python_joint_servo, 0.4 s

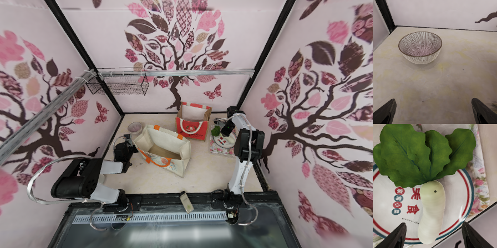R joints -9 121 102 -61 3 -60, 442 -389 89, 16 -9 -98, 76 -63 18, 74. L joints 0 91 18 50 -3 -2, 377 321 78, 92 7 -39, 8 -100 1, 96. Camera -57 -59 799, 64 -2 -77, -3 -100 0
right.servo_j([-0.159, 2.114, 1.773, -1.057, 0.060, -1.048])
right.gripper.move(0.074)
left.servo_j([0.004, 1.586, 0.317, 0.864, -0.044, -0.039])
left.gripper.move(0.096)

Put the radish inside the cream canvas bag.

right.servo_j([-0.155, 2.163, 1.699, -0.943, 0.065, -1.036])
right.gripper.move(0.073)
